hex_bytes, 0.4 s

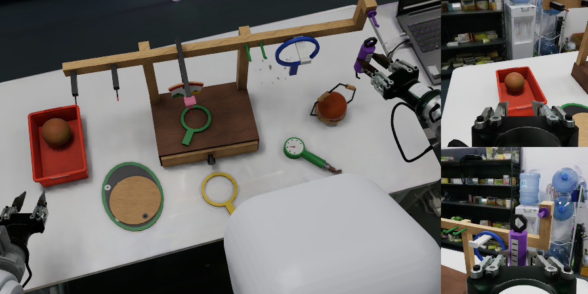R 318 993 701, -55 25 80, 82 1 57, 30. L -412 1135 436, -3 53 85, 100 0 4, 41. Camera 1314, 0 90 44, 100 0 0

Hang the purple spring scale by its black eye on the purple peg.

8388AE7EE81E7E580EFFF8008008008008008008EF
